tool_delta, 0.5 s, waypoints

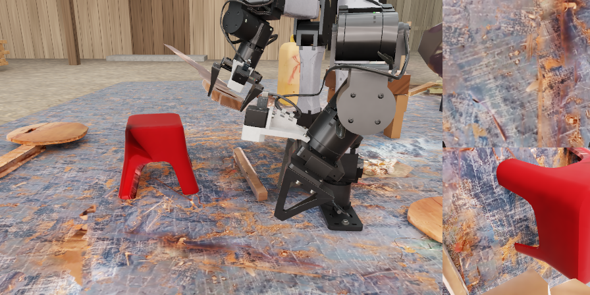R 14 159 867, -43 90 1, -90 -43 3, 84. L 91 227 469, -51 85 9, 19 0 98, 92. Camera 384, 0 31 95, 100 0 0

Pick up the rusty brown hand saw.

R635471492498517430459 L500500500500500500500
